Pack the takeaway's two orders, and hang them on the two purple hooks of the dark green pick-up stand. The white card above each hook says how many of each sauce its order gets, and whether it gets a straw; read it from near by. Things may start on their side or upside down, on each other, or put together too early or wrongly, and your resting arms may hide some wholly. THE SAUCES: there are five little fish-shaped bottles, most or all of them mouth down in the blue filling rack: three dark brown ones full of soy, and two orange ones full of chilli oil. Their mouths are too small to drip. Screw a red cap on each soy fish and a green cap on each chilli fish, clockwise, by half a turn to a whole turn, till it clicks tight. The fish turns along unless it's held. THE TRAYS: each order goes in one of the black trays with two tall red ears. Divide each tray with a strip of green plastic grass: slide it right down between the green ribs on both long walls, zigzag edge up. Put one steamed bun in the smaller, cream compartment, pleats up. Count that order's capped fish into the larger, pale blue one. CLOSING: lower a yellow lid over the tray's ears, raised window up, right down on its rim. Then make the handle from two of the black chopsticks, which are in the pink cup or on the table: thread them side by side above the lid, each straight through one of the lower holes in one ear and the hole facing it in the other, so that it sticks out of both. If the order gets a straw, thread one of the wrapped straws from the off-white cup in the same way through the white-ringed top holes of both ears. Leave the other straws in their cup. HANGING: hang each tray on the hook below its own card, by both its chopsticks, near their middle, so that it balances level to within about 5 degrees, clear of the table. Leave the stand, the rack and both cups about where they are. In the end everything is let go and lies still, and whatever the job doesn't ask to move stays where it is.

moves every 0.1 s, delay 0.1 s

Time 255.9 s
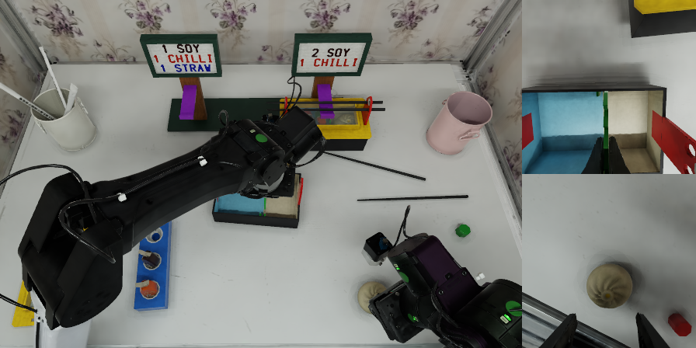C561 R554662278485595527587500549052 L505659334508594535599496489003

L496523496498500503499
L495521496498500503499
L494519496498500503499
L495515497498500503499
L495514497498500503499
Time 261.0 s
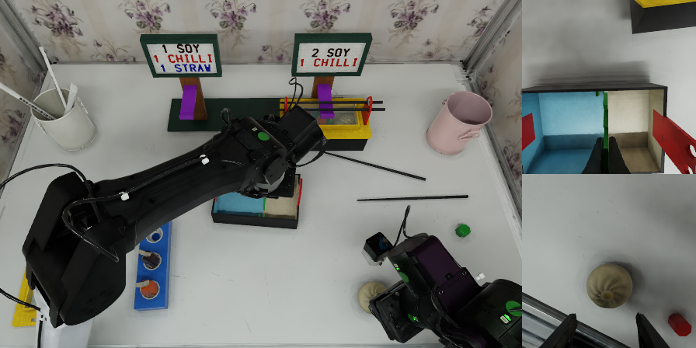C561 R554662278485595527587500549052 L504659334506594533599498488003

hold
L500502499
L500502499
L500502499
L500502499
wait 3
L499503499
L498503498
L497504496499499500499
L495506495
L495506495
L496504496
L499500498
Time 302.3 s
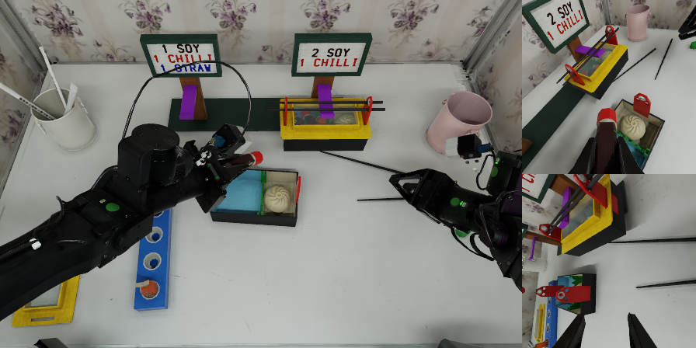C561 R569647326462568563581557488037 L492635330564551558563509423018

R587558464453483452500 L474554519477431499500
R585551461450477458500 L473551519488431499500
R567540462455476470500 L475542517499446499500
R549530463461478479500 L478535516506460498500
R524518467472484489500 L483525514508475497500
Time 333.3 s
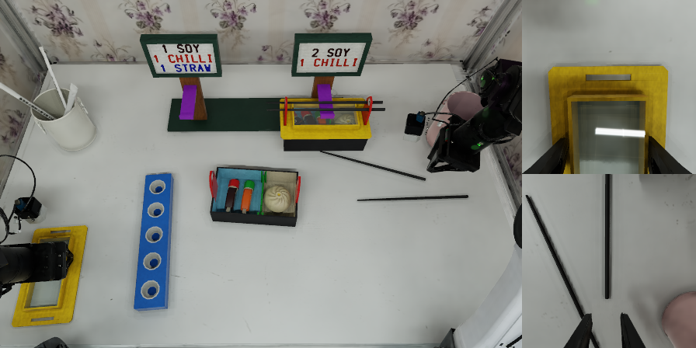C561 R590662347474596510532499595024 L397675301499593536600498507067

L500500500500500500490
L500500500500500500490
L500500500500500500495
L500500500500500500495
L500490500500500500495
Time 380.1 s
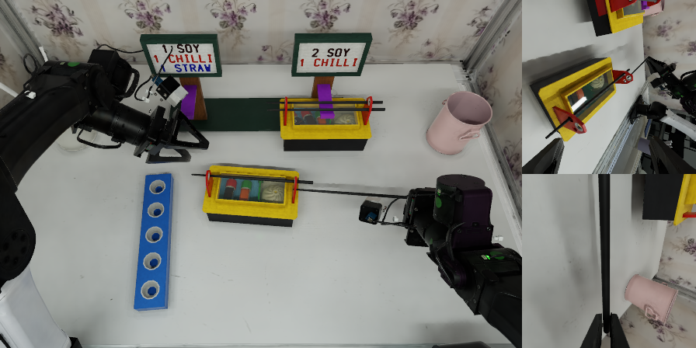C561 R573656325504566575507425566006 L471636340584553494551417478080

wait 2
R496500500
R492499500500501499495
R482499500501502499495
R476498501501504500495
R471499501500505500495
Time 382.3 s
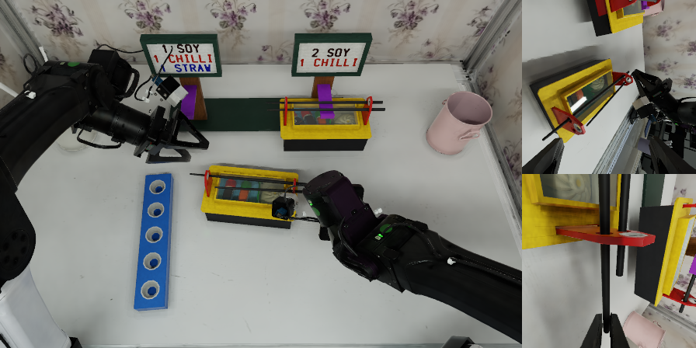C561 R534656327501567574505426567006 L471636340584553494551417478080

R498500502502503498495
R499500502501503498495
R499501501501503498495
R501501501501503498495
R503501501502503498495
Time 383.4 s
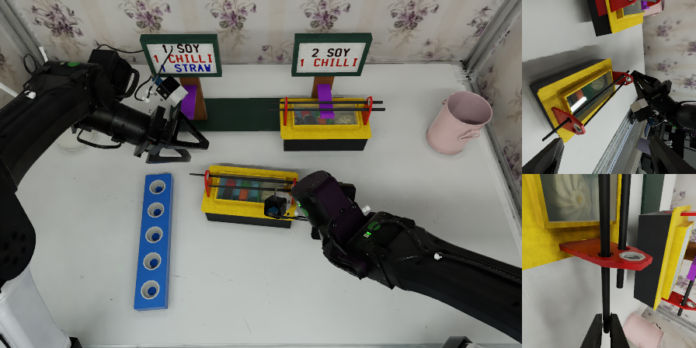C561 R532656327503566575506425566006 L471636340584553494551417478080

R503500500
R503501500
R502501500
hold
hold
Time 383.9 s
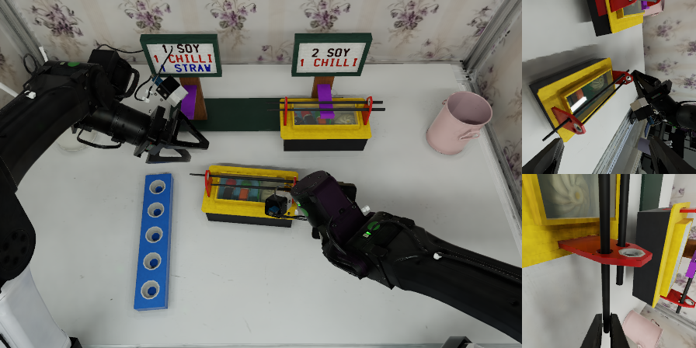C561 R532656328504566575506425566006 L471636340584553494551417478080

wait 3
R500501500
R499502500
R498502501
R498502501
R497502502
R495501503
R494501503
R493501502
R492502500
R491502499499500500495
R491502498
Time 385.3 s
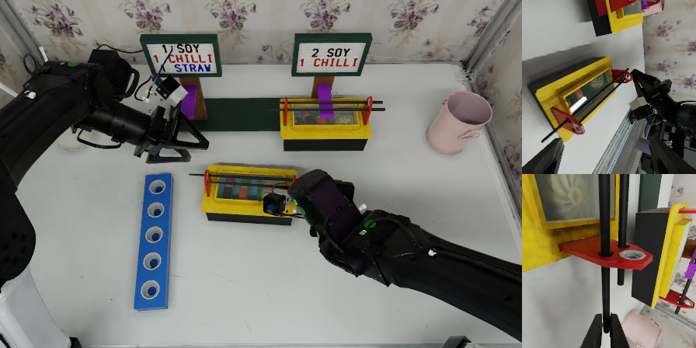C561 R531656329505565576506424565006 L471636340584553494551417478080

R493502497
R495502497
R495502497
R495502497
R495502497
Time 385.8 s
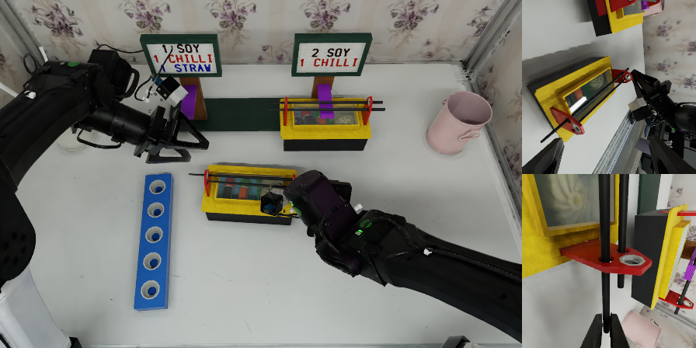C561 R530656329505565576507424565006 L471636340584553494551417478080

R496502498
R497502498
R498502498
R498502498
R498502498
R499502499
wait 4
R500501499
hold
hold
hold
R499501499
R498501499
R497501499
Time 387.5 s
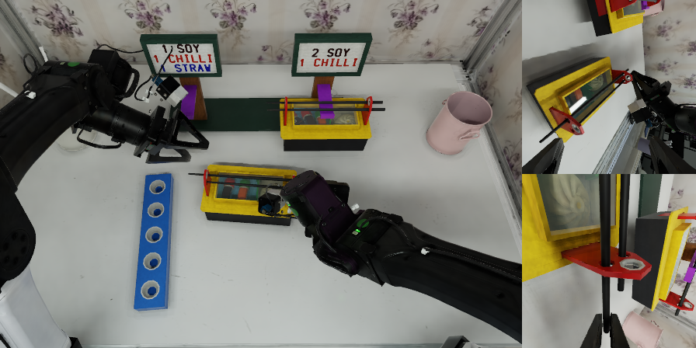C561 R529656328505566575507425565006 L471636340584553494551417478080

R497500500
R498500499
R499500499
hold
hold
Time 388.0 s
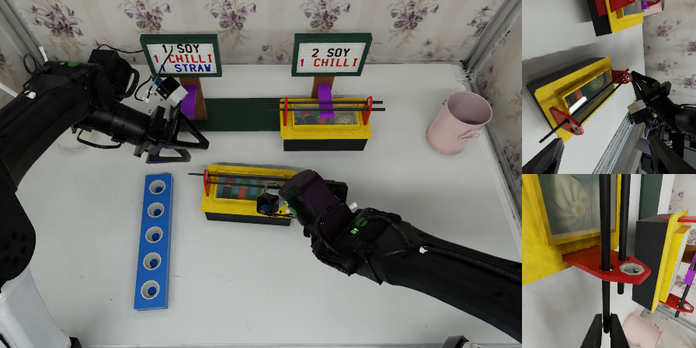C561 R529656328504566575506425566006 L471636340584553494551417478080

R498500499
R496499500
R491499501
R488498501
R491498501
R493499501
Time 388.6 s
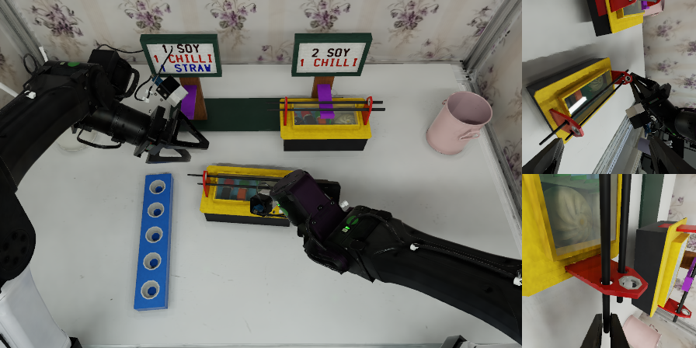C561 R525656328504567574505425566006 L471636340584553494551417478080

R494499501
R492499502
R492499502
R495499502
R495499502
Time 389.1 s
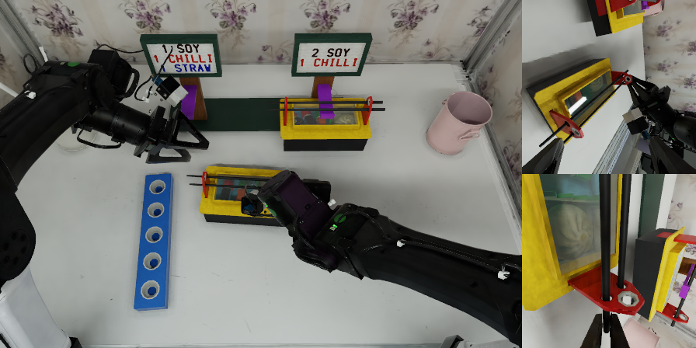C561 R521656329504567574505425567006 L471636340584553494551417478080

R495499502
R497499502
hold
R501499501
R501499501
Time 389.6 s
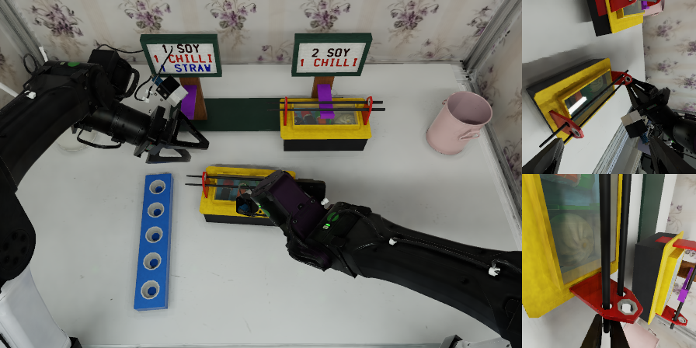C561 R520656329504567574504426567006 L471636340584553494551417478080

R501499501
hold
hold
hold
hold
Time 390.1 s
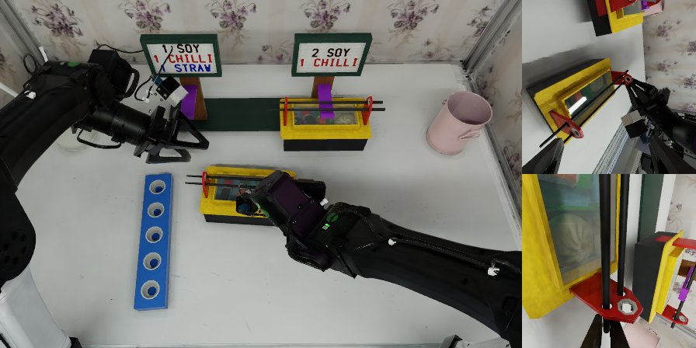C561 R520656329504567575506425566006 L471636340584553494551417478080

hold
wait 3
R501499501501501499514 L500500500500500500495
R501499501501501499512 L500500500500500500495
R501499501501501500509 L500500500500500500490
R500495503 L500500500500500500490
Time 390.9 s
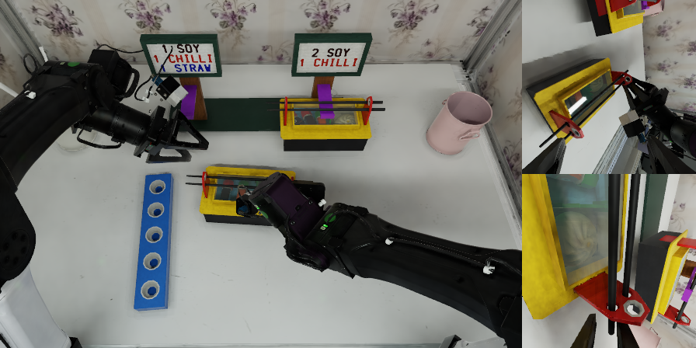C561 R520657328505567574505426567017 L471636340584553494551417478074

R500494503 L500500500500500499490
R500494503 L500500500500500500490
R499495503 L500500500500500500490
R499495502 L500500500500500500490
R499495502 L500500500500500500490
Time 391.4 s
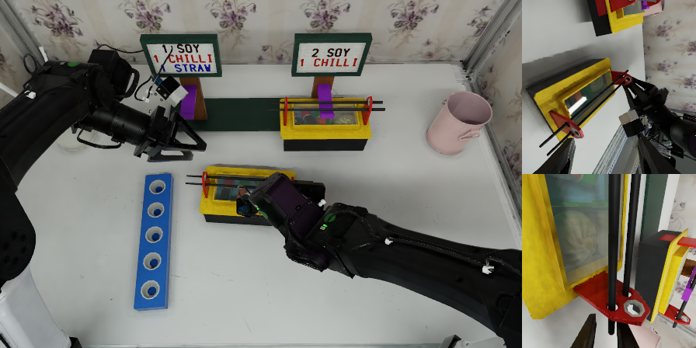C561 R520657328506567574505426567017 L471636340584553494551417478055

R499495502 L500500500500500500490
R499496502 L500500500500500499490
R499496501 L500500500500500500490
R499497501 L500500500500500500490
R500497501 L500500500500500500490
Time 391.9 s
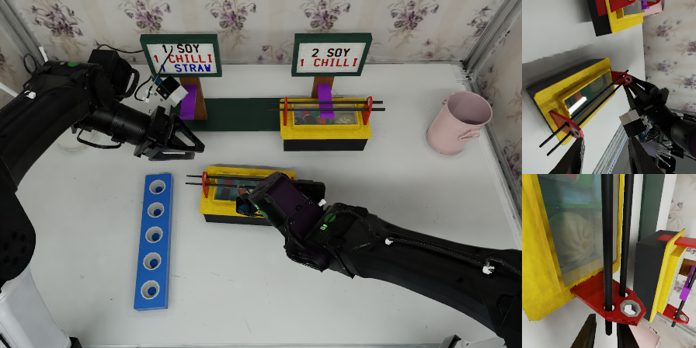C561 R520656329505566575506425566017 L471636340584553494551417478037

L500500500500500500490
L500500500500500500492
hold
hold
hold
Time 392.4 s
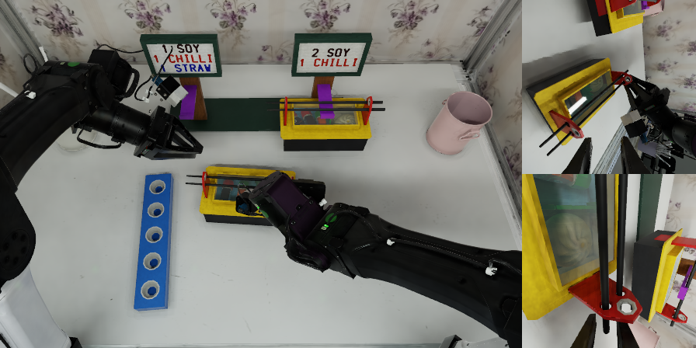C561 R520656329505566575506425566017 L471636340584553494551417478026

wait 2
R499495493 L489500499509499503500
R499489487 L478500497518499507500
R497479482495502504500 L455498494535497516500
R494472478491504509500 L438489496551495524500
R490470489480512521500 L427485504560493532500
R488474497469518531500 L423486514562491538500
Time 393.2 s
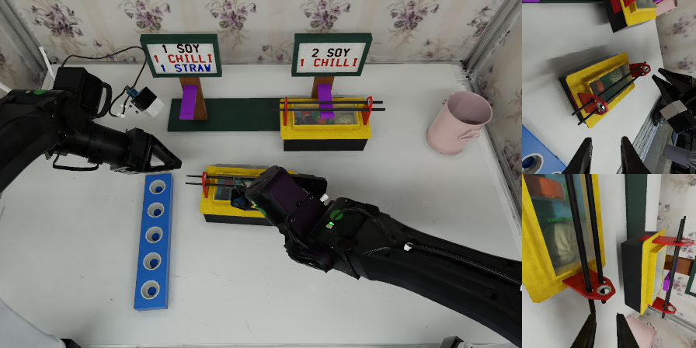C561 R516643326500567574518427566017 L456638332575564518564437457026

R485486503460523538500 L421490531559489541500
R487502505454527539500 L417492541555486543500
R483525497448527539500 L414488555552483544500
R478534493446527540500 L412482562551480544500
R476537492447527539500 L414475565548478543500
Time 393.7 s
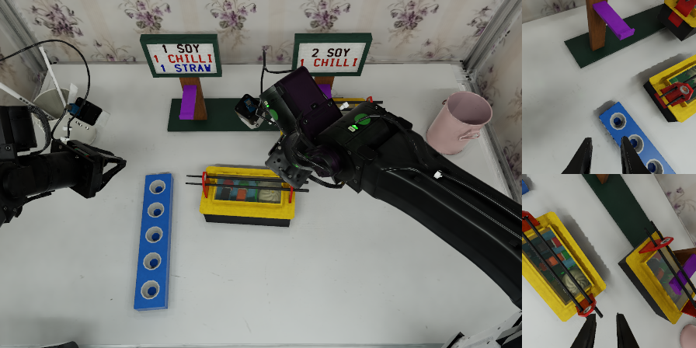C561 R510633337478586547569480570017 L429641341538564567586503448026

R475535494448528539500 L416469564546476541500
R476528493457522532500 L432469552538479533500
R479521492465516525500 L446468539530482526500
R483513489477509516500 L465466524523488517500
R487509489485504510500 L477468515517491511500
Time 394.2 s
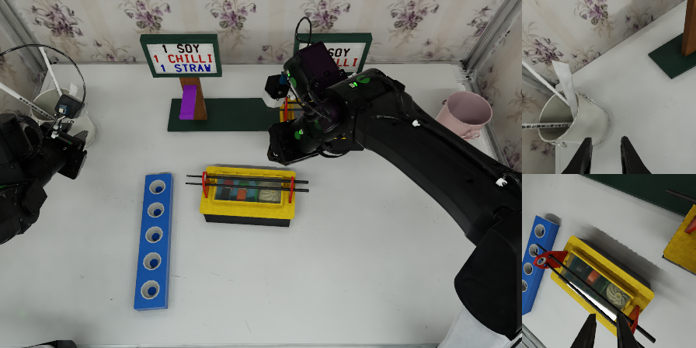C561 R505640339454587519584536542017 L409639358504542591584548474026

R491509490489501505500 L484476508512494507500
R494510493492499503500 L487484505508495504500
R496510494493499502500 L489488503506495503500
R497511494494498501500 L490490502505495503500
R497511494494498500500 L492492502504496502500
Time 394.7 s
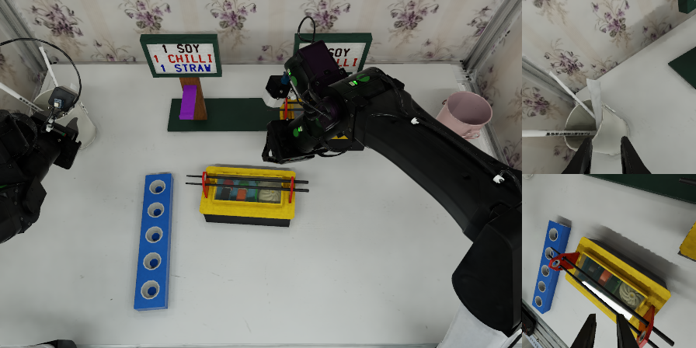C561 R503641338450586515582541539017 L406636360499536593582553480026

R499508495496499500500 L494495501503498501500
R500504497 L497497501
hold
hold
L502502500
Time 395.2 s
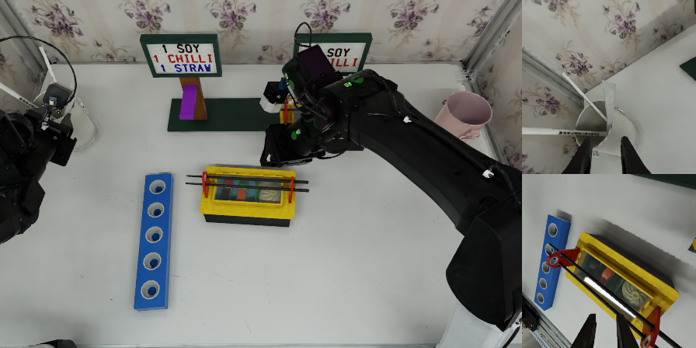C561 R503642337450586512582542539017 L405634360497533594582555483026

L502502500
L501502500
L501502500
L501502500
hold
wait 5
